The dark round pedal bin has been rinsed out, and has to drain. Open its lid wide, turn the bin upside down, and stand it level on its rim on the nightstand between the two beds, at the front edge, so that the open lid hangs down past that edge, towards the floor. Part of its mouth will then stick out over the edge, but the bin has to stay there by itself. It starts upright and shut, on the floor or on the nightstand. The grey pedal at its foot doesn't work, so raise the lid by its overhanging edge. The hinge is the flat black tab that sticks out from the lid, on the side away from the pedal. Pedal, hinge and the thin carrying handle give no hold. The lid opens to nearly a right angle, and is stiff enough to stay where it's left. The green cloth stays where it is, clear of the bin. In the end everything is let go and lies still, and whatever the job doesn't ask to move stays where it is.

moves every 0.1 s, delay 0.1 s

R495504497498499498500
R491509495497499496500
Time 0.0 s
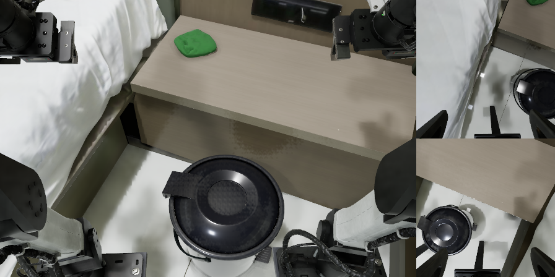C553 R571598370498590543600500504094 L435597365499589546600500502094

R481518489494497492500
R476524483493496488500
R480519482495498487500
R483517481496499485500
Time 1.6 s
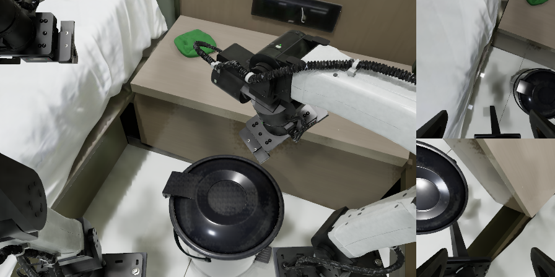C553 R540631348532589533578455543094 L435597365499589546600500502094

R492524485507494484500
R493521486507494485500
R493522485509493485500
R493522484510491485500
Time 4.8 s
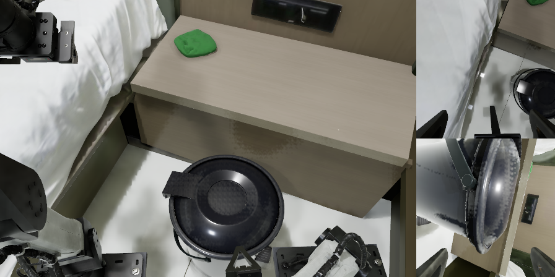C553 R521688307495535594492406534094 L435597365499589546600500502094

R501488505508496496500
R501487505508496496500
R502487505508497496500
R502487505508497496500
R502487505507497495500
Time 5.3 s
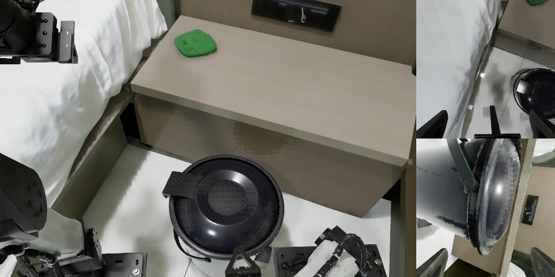C553 R520689307493534594492406534094 L435597365499589546600500502094

R503487505507498495500
R503488504506499495500
R504490504504500496500
R503493502503500497500
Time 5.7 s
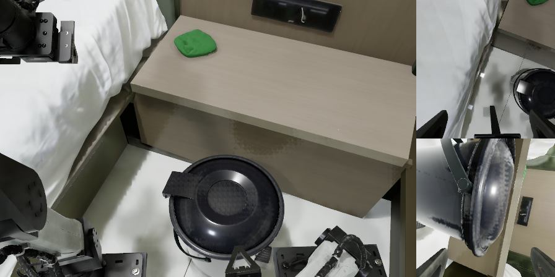C553 R520687308491530595490405529094 L435597365499589546600500502094

R502496501
hold
hold
hold
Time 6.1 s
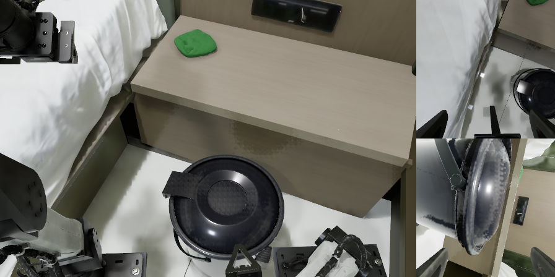C553 R521685308492528596488404527094 L435597365499589546600500502094

hold
R499503504
R499504509
R497508517
R497512523
R497512528
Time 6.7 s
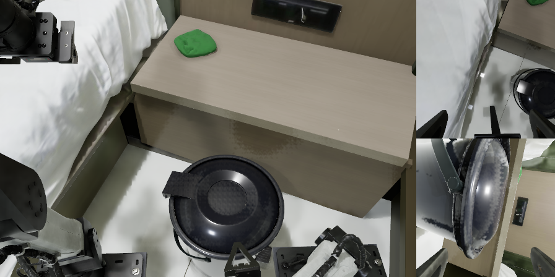C553 R520685310492527596489404526094 L435597365499589546600500502094

R496511527
R493506521497498499500
R491502516497497499500
R489494508496497498500
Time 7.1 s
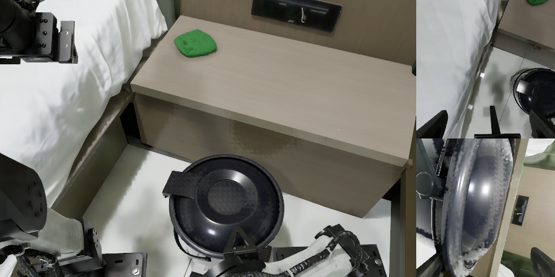C553 R521687319495526596486404525094 L435597365499589546600500502094

R488486504497497498500
R488478503499497496500
R490473504501497494500
R492470506504497491500
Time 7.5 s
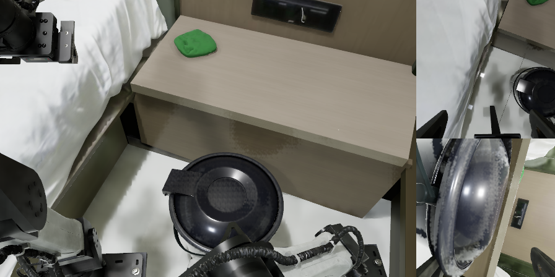C553 R518684320494529595484405528094 L435597365499589546600500502094

R492466507507496489500
R491464509510494486479
R489464509511493485479
R486464510507493481462
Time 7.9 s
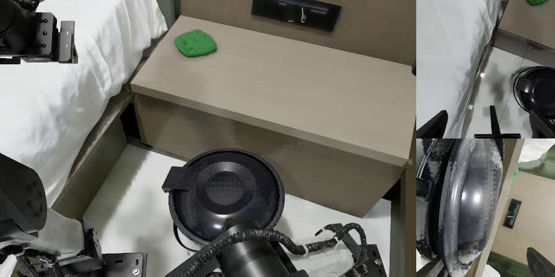C553 R517677321494525597476406523079 L435597365499589546600500502094

R483465509503494479473
R481466508498495476460
R481468507496495474460
R478467508495495472464
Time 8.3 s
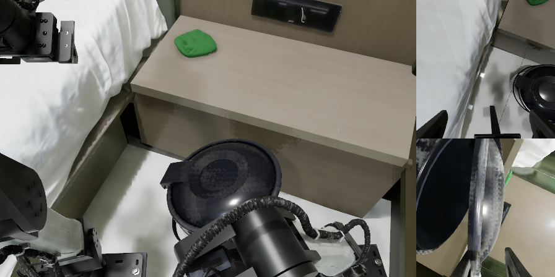C553 R513669323495524597460411520029 L435597365499589546600500502094

R477467509494495471478
R476467512493497468479
R475466513492497467479
R478469511493492467490
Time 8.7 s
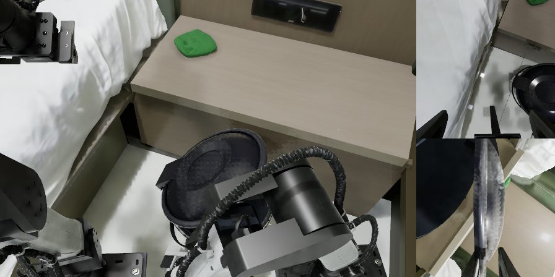C553 R505660325498530595444421523021 L435597365499589546600500502094

R484473507493487467490
R490478502494482469490
R490482499495480471490
R491488496496478474490
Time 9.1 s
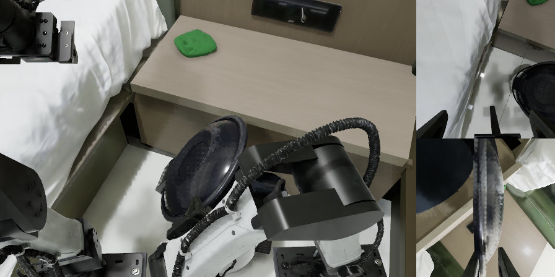C553 R499651326496534594424438519020 L435597365499589546600500502094

R490491493496477476490
R490494490497476477490
R489496486498475478490
R490498482498474478490
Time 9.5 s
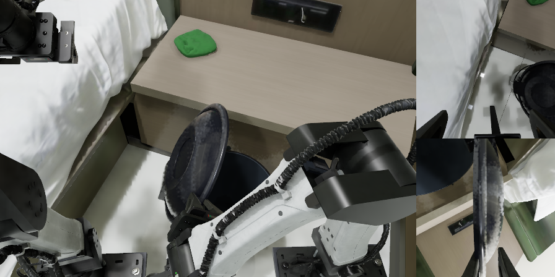C553 R498646325485536592412453504020 L435597365499589546600500502094

R492499481499474477490
R493499480500475475490
R494501480501476475490
R497504484501481478490
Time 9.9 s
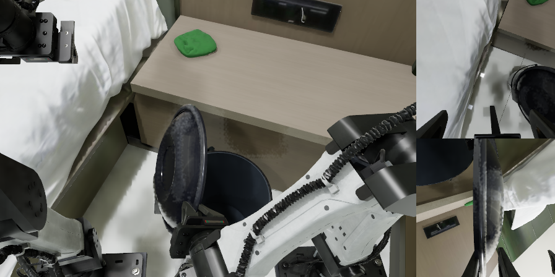C553 R495644319469538587408464483020 L435597365499589546600500502094

R499506487501484480490
R501507489501486480490
R502507489502487480490
R503507490502487480490
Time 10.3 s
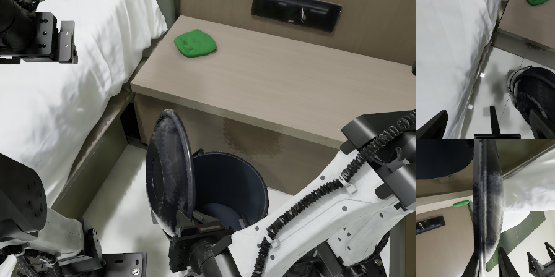C553 R493642315462538584408473471020 L435597365499589546600500502094

R504508492501489481490
R504508493502490481490
R504509493502490481490
R504509494502491481490
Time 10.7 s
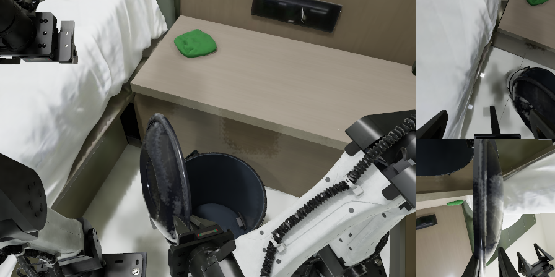C553 R492642312458538582409478464020 L435597365499589546600500502094

R505509496502493482490
R506509498501494483490
R507509499501495484490
R507510499501495484490
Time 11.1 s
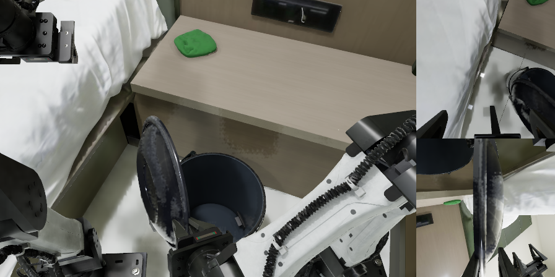C553 R492642311457538582410480462020 L435597365499589546600500502094

R507510499501495484490
R507509500501495484490
R507509500501496485490
R508509501501496486490
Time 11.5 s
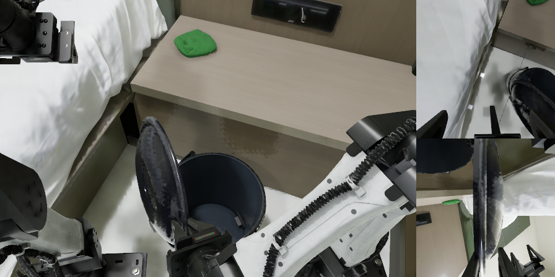C553 R491641311456539581410482460020 L435597365499589546600500502094

R509510502501497488490
R509510502501498488490
R509510502501498489490
R509510502501498489490
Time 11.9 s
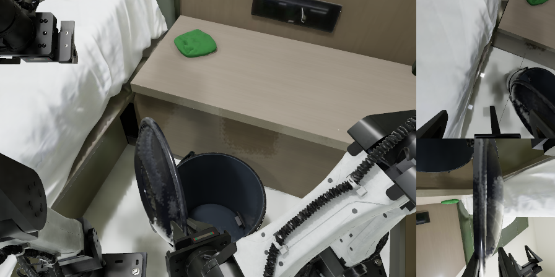C553 R491641310456539581410484459020 L435597365499589546600500502094

R509510502501498489540
R509510502501498489540
R507508502500499492537
R492496499499501507508
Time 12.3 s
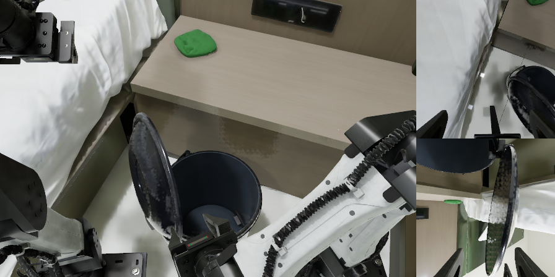C553 R496646312462545581410503456060 L435597365499589546600500502094

R486491497498502514500
R485491497498502515500
R485491497498502515500
R486491498498502514500
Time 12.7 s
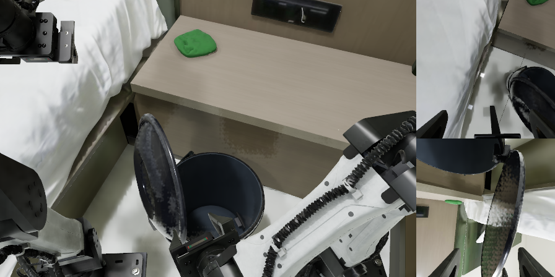C553 R497647312463546580411506456065 L435597365499589546600500502094

R490487491499502513500
R496485485499501510500
R504481475500501506500
R515482470
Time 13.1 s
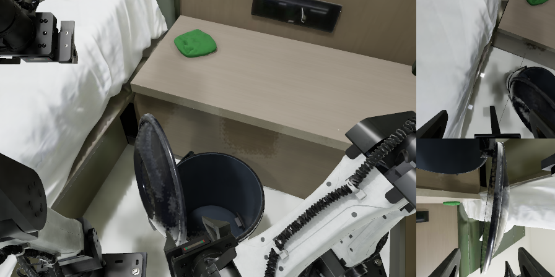C553 R494643308458545579410493457065 L435597365499589546600500502094

R524487480498506497500
R531491493494512494500
R534497506489518492500
R533502509485520490500
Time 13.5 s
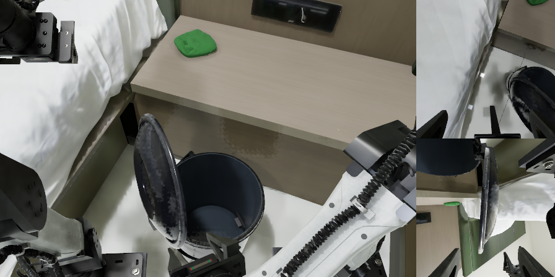C553 R497639300459546579409489459065 L435597365499589546600500502094

R532506510482522490500
R531506511480522490500
R530505508479522492500
R530503506478522493500
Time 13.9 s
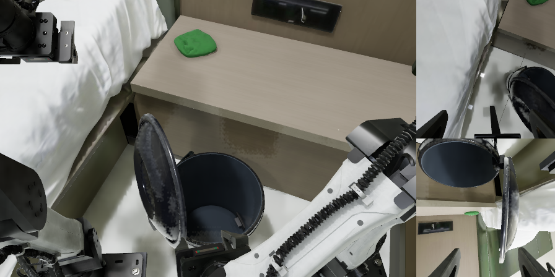C553 R502640303477560577403490480065 L435597365499589546600500502094

R529503505478522494496
R529504505479522494500
R529504504479522495500
R528504503479522496500
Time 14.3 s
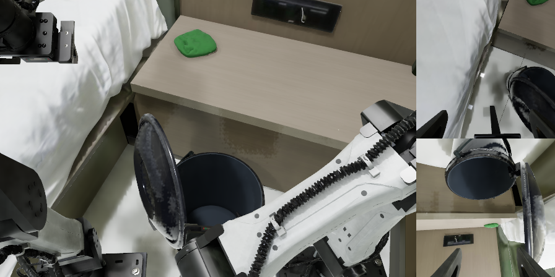C553 R507641307495573568400490503062 L435597365499589546600500502094

R527503503479523497500
R526503503480523498500
R525504503481523499500
R525504503481523499500
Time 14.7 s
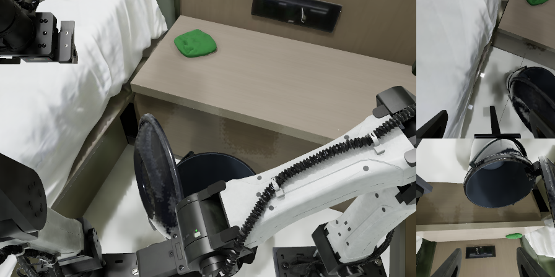C553 R513643312509583555404493527062 L435597365499589546600500502094

R525505503482524500500
R526506503483524500500
R526507502484524500500
R526508502484525500500
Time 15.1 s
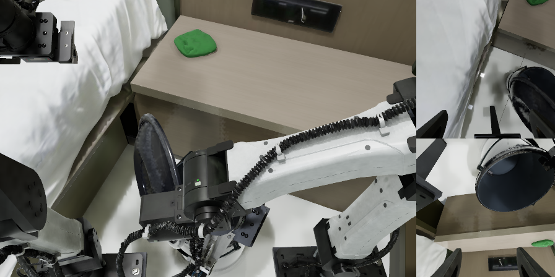C553 R517644317519589541414495551062 L435597365499589546600500502094

R525509501485525500500
R523509501485525501500
R521509500486525502495
R519508501487526503495
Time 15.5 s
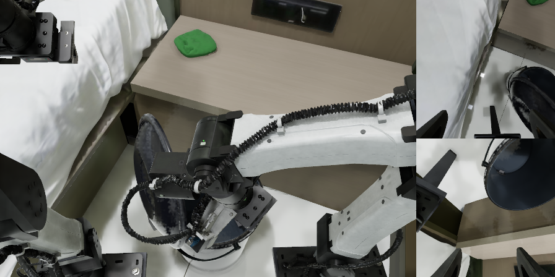C553 R522645323527592527430500572061 L435597365499589546600500502094

R517508502488526503500
R514508503489526503500
R511509505489526503500
R508510507490526503500
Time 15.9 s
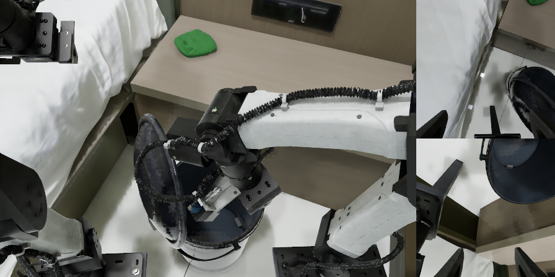C553 R528647328531594513453503588057 L435597365499589546600500502094

R504510511490526503500
R499508515492526503500
R494507523493527503500
R491507528494527502500
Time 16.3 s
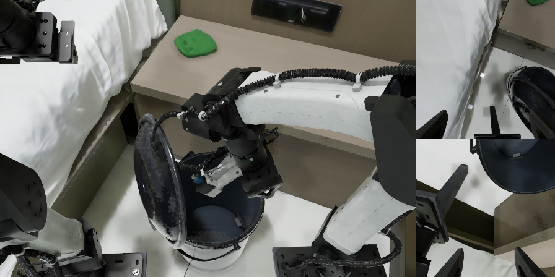C553 R531649335534594500478508597057 L435597365499589546600500502094

R488509532495525501500
R486511532496522500500
R486511529496519499500
R486514528496517498500
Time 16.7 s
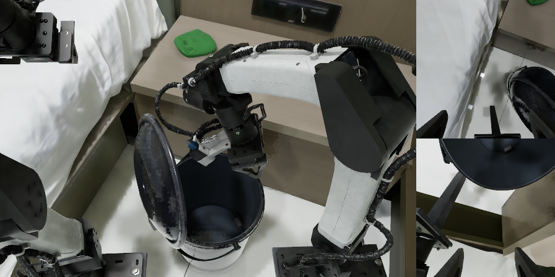C553 R528652348536593491502508600057 L435597365499589546600500502094

R486517528496515497500
R487519528496514496500
R492513516496511496500
R494515514496510495500
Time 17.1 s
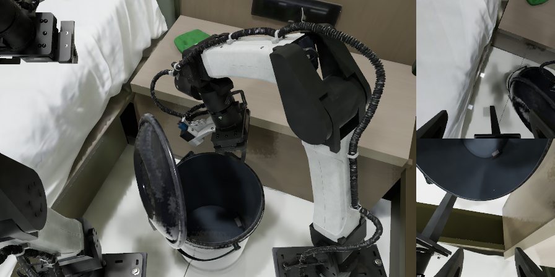C553 R522658360536592488516507599057 L435597365499589546600500502094

R494518515496509494500
R492524522496509492500
R498520513495507493500
R499521510495507492500
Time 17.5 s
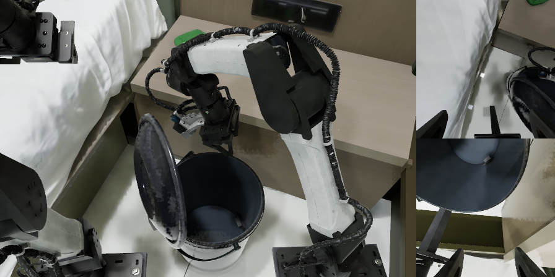C553 R517664369539591487523504597057 L435597365499589546600500502094

R499522509496506492500
R495529516497507491500
R500524507496506492500
R502525504496505492500
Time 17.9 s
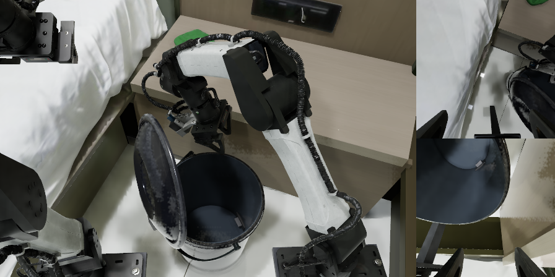C553 R514673376543589486528501596057 L435597365499589546600500502094

R503523502496505493500
R500525505497505493500
R502526502496504493500
R504521498495504493500
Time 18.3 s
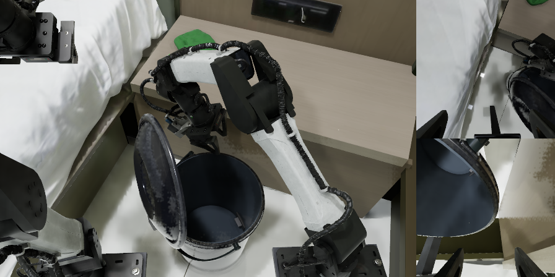C553 R511680380546588487531498595057 L435597365499589546600500502094

R505516496495503494500
R506512495495503495500
R507510494495503495500
R507510493495503496500
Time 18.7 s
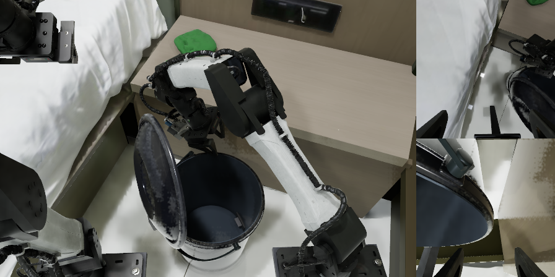C553 R511685383548587488533495594057 L435597365499589546600500502094

R508511493495503496500
R508511493495503496500
R507511494495503496500
R507509494495502497500
